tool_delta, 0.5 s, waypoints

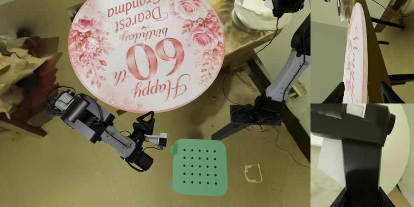R 552 819 685, 5 97 25, 100 -4 -4, 42. L -11 921 226, 51 23 83, 4 95 -30, 55. Camera 1187, 0 95 30, 100 0 0

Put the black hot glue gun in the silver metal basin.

R491499529500500500458 L500500500500500500499
